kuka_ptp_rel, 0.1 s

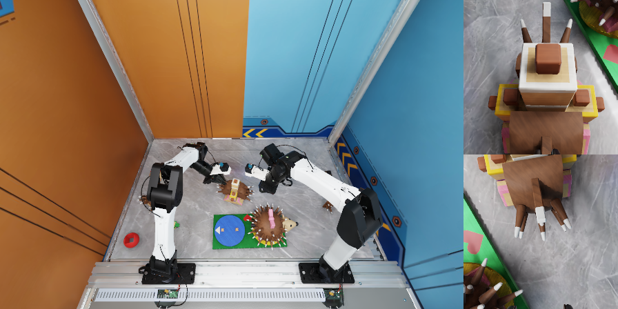R joints 33 98 84 -60 -8 -30, 302 -77 153, 15 26 -95, 90 -44 2, 30. L joints -12 126 97 -67 50 97, 366 96 97, -21 -74 -64, -96 29 -1, 7. Camera -124 56 884, 65 0 -76, 0 -100 -1

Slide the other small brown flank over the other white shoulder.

L: PTP_REL {A1 -0.01, A2 0.01, A3 0.11, A4 -0.14, A5 -0.03, A6 -0.02}
L: GRIP(0.0)
